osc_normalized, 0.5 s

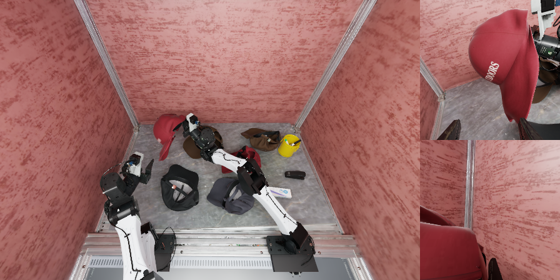R 528 203 277, 65 67 36, 70 -71 7, 3. L 276 332 269, 97 -22 -12, -24 -94 -22, 54. Camera -117 60 890, 63 -1 -77, 1 -100 1

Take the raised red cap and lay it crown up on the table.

[0.000, -0.002, -0.001, -0.001, 0.000, -0.004, 1.00, 0.000, 0.000, 0.000, 0.000, 0.000, 0.000, -0.17]
